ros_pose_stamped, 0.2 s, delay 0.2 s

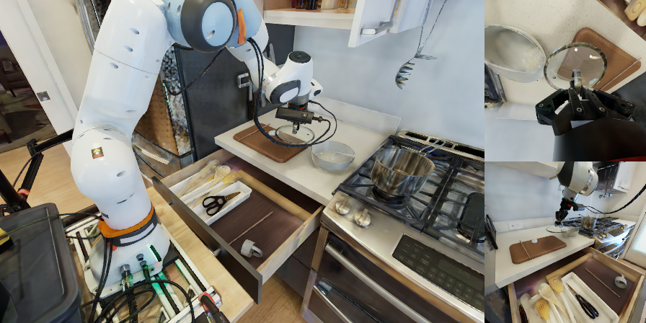R 730 43 149, 37 22 -90, -43 90 4, 17. Camera -47 -510 627, 52 62 -58, 75 -66 -3
pose: {position: {x: 0.7298, y: 0.0431, z: 0.1487}, orientation: {x: -0.213, y: 0.952, z: 0.066, w: 0.210}}
gripper: {position: 0.0167}

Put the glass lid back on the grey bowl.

pose: {position: {x: 0.7716, y: -0.0789, z: 0.1655}, orientation: {x: -0.212, y: 0.955, z: 0.049, w: 0.200}}
gripper: {position: 0.0000}
